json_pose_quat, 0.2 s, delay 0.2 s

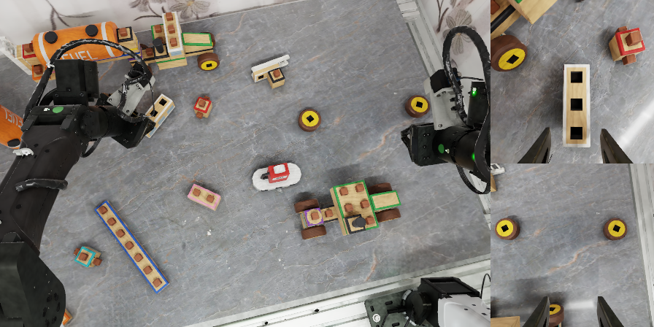R 309 -354 155, 50 -4 -87, -7 -100 0, 47. L 492 160 69, 33 -36 -87, -74 -67 0, 50. Camera 162 7 759, 26 -6 -96, -22 -98 0
{"right": {"position": [0.309, -0.354, 0.155], "rotation": [0.011, 0.965, -0.035, 0.259], "gripper": 0.047}, "left": {"position": [0.492, 0.160, 0.069], "rotation": [0.103, 0.885, -0.390, 0.232], "gripper": 0.050}}

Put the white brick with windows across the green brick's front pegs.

{"left": {"position": [0.495, 0.157, 0.060], "rotation": [0.102, 0.885, -0.390, 0.233], "gripper": 0.051}}
